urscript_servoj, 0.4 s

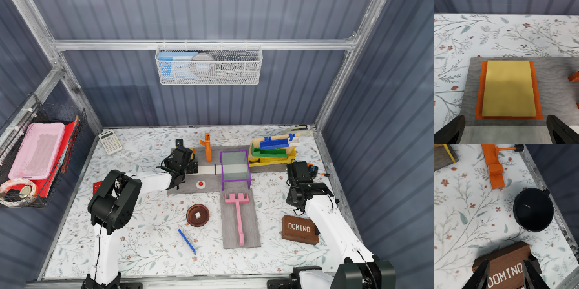R joints 3 71 50 -51 27 26, 258 -360 140, 33 -41 -85, -50 -84 21, 34. L joints -29 124 76 3 -23 -19, 501 105 51, 76 3 -65, 3 -100 -1, 88. Camera -113 -45 925, 63 0 -78, -2 -100 -1
servoj([0.0607, 1.2332, 0.8797, -0.8837, 0.4630, 0.4584]) # right
rq_move(156) # right
servoj([-0.5074, 2.1632, 1.3180, 0.0602, -0.4048, -0.3286]) # left
rq_move(2) # left

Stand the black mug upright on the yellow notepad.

servoj([-0.0996, 1.5064, 1.1140, -0.9409, 0.4344, 0.4649]) # right
rq_move(1) # left
